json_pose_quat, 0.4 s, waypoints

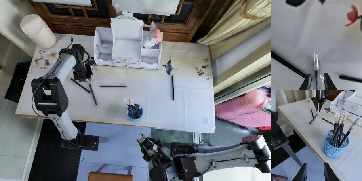R 46 -27 166, 59 69 -42, 76 -65 1, 30. L 363 319 39, -12 -7 -99, 44 -90 1, 25. Camera 51 0 885, 30 2 -95, 8 -100 0
{"right": {"position": [0.046, -0.027, 0.166], "rotation": [0.223, -0.763, -0.354, -0.492], "gripper": 0.030}, "left": {"position": [0.363, 0.319, 0.039], "rotation": [0.019, 0.972, 0.223, -0.067], "gripper": 0.025}}

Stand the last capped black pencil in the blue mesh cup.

{"right": {"rotation": [0.223, -0.763, -0.354, -0.493]}, "left": {"position": [0.357, 0.320, 0.022], "rotation": [0.013, 0.972, 0.224, -0.069], "gripper": 0.026}}
